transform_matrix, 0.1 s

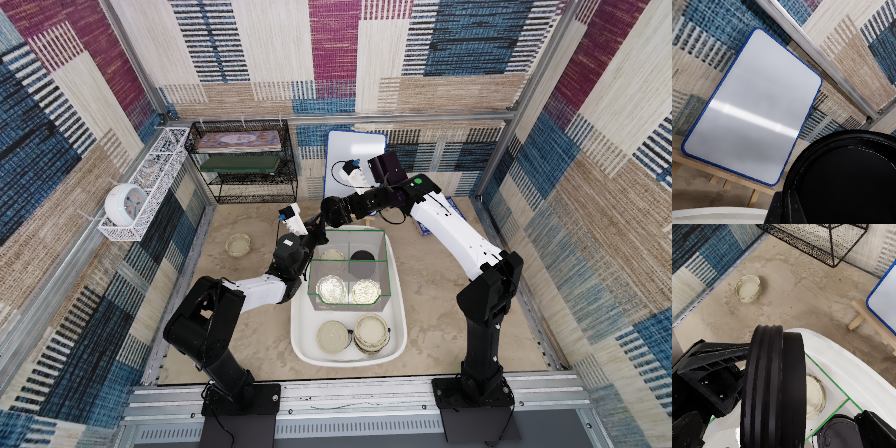R 414 17 301, 36 68 -64, 69 -66 -32, 92. L 431 84 254, 91 -41 7, -35 -69 63, 2. Camera -138 43 891, 64 0 -77, -3 -100 -2
right matrix: 0.636 0.685 0.356 0.414 0.328 -0.657 0.679 0.017 0.699 -0.315 -0.642 0.301; gripper: 0.092
left matrix: 0.209 -0.354 0.912 0.431 0.595 -0.694 -0.406 0.084 0.776 0.627 0.065 0.254; gripper: 0.002

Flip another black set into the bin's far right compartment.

right matrix: 0.636 0.685 0.356 0.415 0.328 -0.657 0.679 0.017 0.699 -0.315 -0.642 0.301; gripper: 0.088
left matrix: 0.210 -0.353 0.912 0.431 0.595 -0.694 -0.406 0.084 0.776 0.627 0.064 0.253; gripper: 0.000
